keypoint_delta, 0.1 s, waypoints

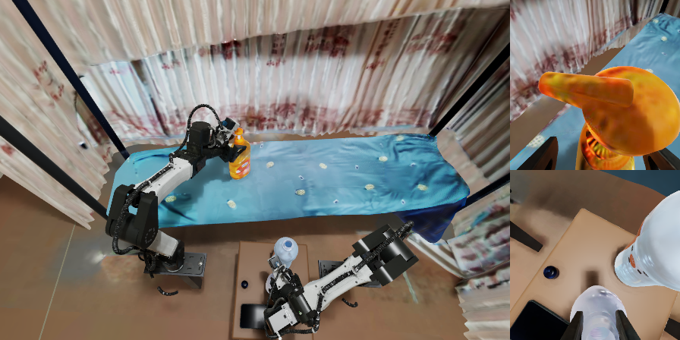R 91 906 160, -28 77 57, 89 -2 46, 27. L -52 712 597, 69 40 61, 66 -1 -75, 69. Camera 1385, 2 83 55, 100 -2 0

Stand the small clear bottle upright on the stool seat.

R501501501519499508472501484 L502504501502500499495501505
